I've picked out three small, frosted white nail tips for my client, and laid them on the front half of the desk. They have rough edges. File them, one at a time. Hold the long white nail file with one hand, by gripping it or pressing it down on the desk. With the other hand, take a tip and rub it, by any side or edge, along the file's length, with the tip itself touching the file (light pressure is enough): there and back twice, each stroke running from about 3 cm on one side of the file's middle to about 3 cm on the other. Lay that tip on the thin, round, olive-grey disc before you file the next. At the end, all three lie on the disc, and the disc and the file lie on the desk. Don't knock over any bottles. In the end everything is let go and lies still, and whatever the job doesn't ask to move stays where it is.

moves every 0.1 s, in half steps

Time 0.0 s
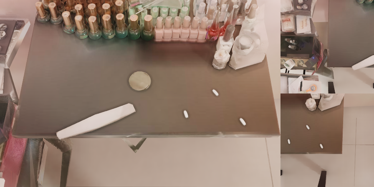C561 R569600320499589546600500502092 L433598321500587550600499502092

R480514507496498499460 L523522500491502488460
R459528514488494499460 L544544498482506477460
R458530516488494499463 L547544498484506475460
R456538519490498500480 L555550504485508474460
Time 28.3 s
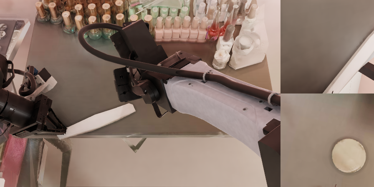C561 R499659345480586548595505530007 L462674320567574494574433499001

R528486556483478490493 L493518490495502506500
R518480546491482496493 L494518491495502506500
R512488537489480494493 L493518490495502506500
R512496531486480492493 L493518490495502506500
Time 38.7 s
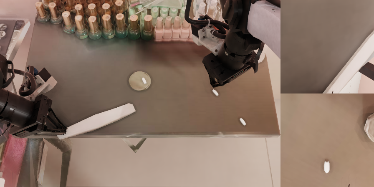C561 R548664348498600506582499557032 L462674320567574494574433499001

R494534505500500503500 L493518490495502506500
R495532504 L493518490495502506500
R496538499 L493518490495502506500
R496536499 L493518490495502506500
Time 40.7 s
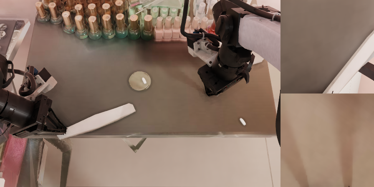C561 R547676348498600505581499558032 L462674320567574494574433499001

R501510496497502500467 L493518490495502506500
R501510496497502500467 L493518490495502506500
R501512496496502499490 L493518490495504506500
R502510497496502499493 L493518490495502506500
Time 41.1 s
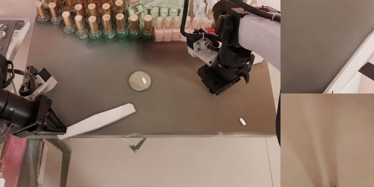C561 R547676348497600505581500558007 L462674320567574494574433499001

R502510497496502499493 L493518490495502506500
R502510497497502500493 L493518490495502506500
R502510497 L493518490495502506500
R502510497 L493518490495502506500
R502510497 L493518490495502506500
R502510497 L493518490495502506500
R502510497 L493518490495502506500
R502510497 L493518490495502506500
R502510497 L493518490495502506500
R502510497 L493518490495502506500
R500478503508506509493 L493518490495502506500
R497444510520510517493 L493518490495502506500
R469432502528512523493 L493518490495502506500
R444420498534516528493 L493518490495502506500
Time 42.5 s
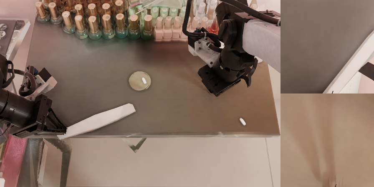C561 R545673348492599512583500556007 L462674320567574494574433499001

R441426496529516524493 L493518490495502506500
R425442486526518522493 L493518490495502506500
R419456484524520521493 L493518490495502506500
R418460479523522520493 L493518490495502506500
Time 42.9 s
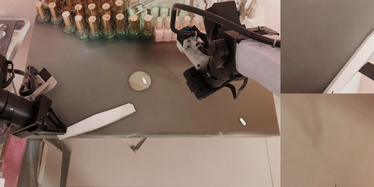C561 R533668346484595527585499552007 L462674320567574494574433499001

R419458482523524522493 L493518490495502506500
R420460483523526522493 L493518490495502506500
R422462481523526522493 L493518490495502506500
R447466488517524518493 L493518490495502506500
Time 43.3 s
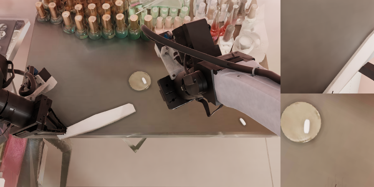C561 R518666342476589538588503547007 L462674320567574494574433499001

R448468489517524518493 L493518490495502506500
R442468494520526520493 L493518490495502506500
R426468485523524522493 L493518490495502506500
R448468489517522518493 L493518490495502506500
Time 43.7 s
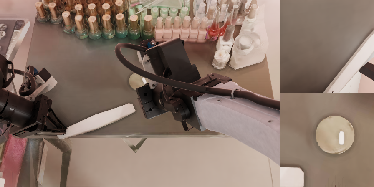C561 R507665338472583548591507542007 L462674320567574494574433499001

R454480491514524515493 L493518490495502506500
R449490494516526515493 L493518490495502506500
R435502486516524515493 L493518490495502506500
R455512486509524512493 L493518490495502506500
